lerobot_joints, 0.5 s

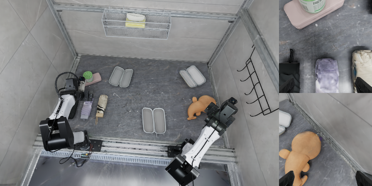R joints -40 43 44 -39 0 0, 197 -469 202, 58 -49 -65, -64 -77 1, 94. L joints 13 71 44 -34 7 13, 300 359 95, 51 0 -86, 0 -100 -1, 93. Camera -180 -24 985, 51 2 -86, 7 -100 2
{"right_j1.pos": -40.0, "right_j2.pos": 43.4, "right_j3.pos": 43.7, "right_j4.pos": -39.3, "right_j5.pos": -0.1, "right_j6.pos": -0.5, "right_grip.pos": 100, "left_j1.pos": 13.4, "left_j2.pos": 71.1, "left_j3.pos": 44.1, "left_j4.pos": -33.5, "left_j5.pos": 6.6, "left_j6.pos": 12.7, "left_grip.pos": 100}

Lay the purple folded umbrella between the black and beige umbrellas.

{"right_j1.pos": -40.0, "right_j2.pos": 43.4, "right_j3.pos": 43.7, "right_j4.pos": -39.3, "right_j5.pos": -0.1, "right_j6.pos": -0.5, "right_grip.pos": 100, "left_j1.pos": 13.5, "left_j2.pos": 69.3, "left_j3.pos": 47.1, "left_j4.pos": -40.4, "left_j5.pos": 6.6, "left_j6.pos": 12.8, "left_grip.pos": 100}
